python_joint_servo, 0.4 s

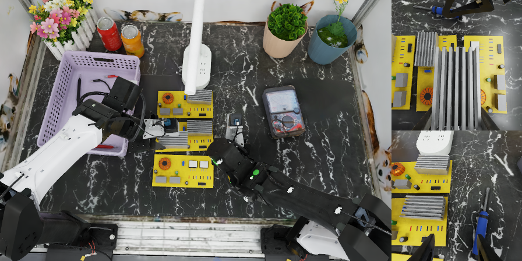R joints 50 79 36 -5 30 39, 276 -97 84, 74 14 -66, 8 -99 -11, 49. L joints -26 87 62 -46 30 58, 256 84 128, 3 -58 -82, -100 -3 -2, 45. Camera -2 -3 895, 35 -1 -94, 2 -100 2
right.servo_j([0.874, 1.387, 0.621, -0.089, 0.515, 0.681])
right.gripper.move(0.049)
left.servo_j([-0.446, 1.526, 1.088, -0.803, 0.526, 1.013])
left.gripper.move(0.045)

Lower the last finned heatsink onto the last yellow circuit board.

right.servo_j([0.754, 1.255, 0.610, 0.018, 0.181, 0.274])
right.gripper.move(0.056)
left.gripper.move(0.001)
